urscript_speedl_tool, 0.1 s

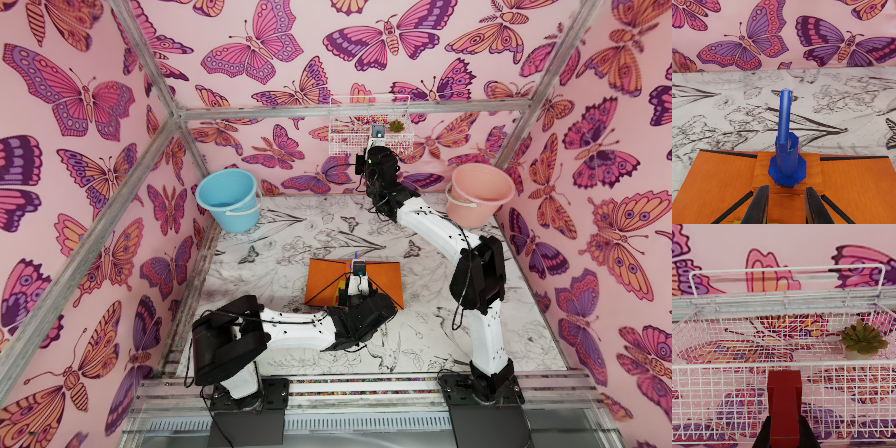R 96 499 694, 1 4 100, 100 2 -1, 12. L 44 705 386, 0 26 97, 100 2 0, 20. Camera 872, -1 78 63, 100 2 0

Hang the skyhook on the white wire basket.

speedl(in_tool([-0.005, 0.000, -0.011, -0.04, 0.06, 0.00]), a=5) # right
rq_move(255) # right
speedl(in_tool([0.000, 0.000, 0.000, 0.00, 0.00, 0.00]), a=5) # left
rq_move(199) # left
